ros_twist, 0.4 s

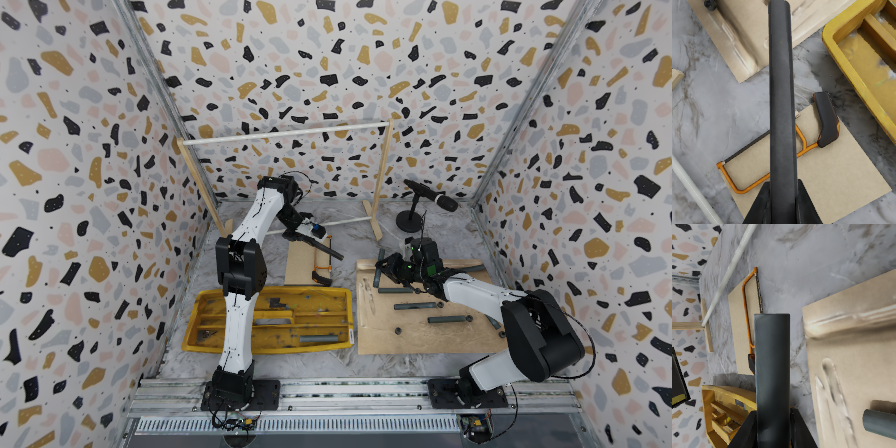R 341 -95 116, 49 63 -60, -14 -62 -77, 18. L 411 126 157, -13 -52 -84, -83 53 -20, 14. Camera -125 66 894, 64 -2 -77, -1 -100 1

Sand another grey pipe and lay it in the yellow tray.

right_twist: {linear: {x: 0.058, y: -0.008, z: 0.038}, angular: {x: 0.38, y: -0.33, z: -0.52}}
right_gripper: {position: 0.000}
left_twist: {linear: {x: -0.011, y: -0.022, z: 0.000}, angular: {x: 0.00, y: 0.00, z: -0.05}}
left_gripper: {position: 0.000}
